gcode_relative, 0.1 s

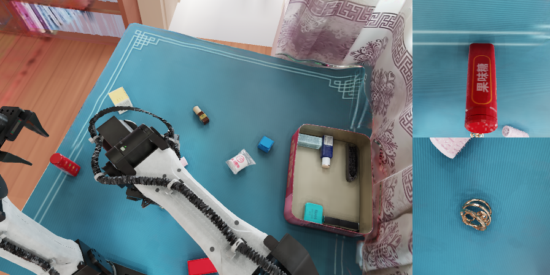R 196 151 99, -1 0 -100, 9 -100 0, 64. L 203 456 132, 1 -37 -93, 100 2 1, 67. Camera 94 18 699, 40 13 -91, 30 -95 0

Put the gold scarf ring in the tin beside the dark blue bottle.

T1 G91 G1 X0.5 Y0.4 Z-0.3 A0.0 B0.0 C0.0 S63.1
T2 G91 G1 X0.0 Y0.0 Z0.0 A0.0 B0.0 C0.0 S68.1
